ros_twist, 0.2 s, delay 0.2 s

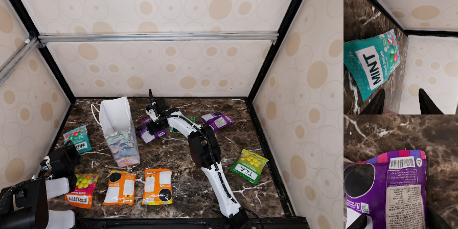R 491 31 28, 30 42 -86, 63 -76 -15, 74. L 338 411 99, 89 32 -33, 31 12 94, 46. Camera -129 -57 884, 64 -1 -77, -1 -100 0

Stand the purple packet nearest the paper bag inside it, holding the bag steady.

right_twist: {linear: {x: 0.002, y: -0.002, z: -0.001}, angular: {x: 0.00, y: 0.02, z: 0.00}}
right_gripper: {position: 0.063}
left_twist: {linear: {x: -0.017, y: -0.005, z: 0.053}, angular: {x: 0.00, y: 0.03, z: 0.01}}
left_gripper: {position: 0.047}
